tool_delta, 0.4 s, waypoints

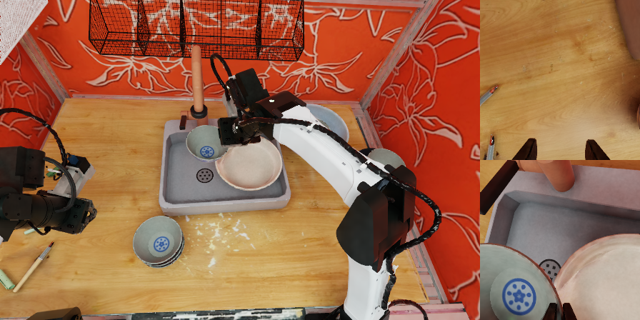R -1 544 436, -38 84 38, 90 26 34, 6. L -314 571 228, 9 92 38, 98 0 -21, 38. Camera 717, 5 83 56, 100 -7 0

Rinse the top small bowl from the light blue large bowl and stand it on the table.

R501500496500501501494 L499500500501500500501
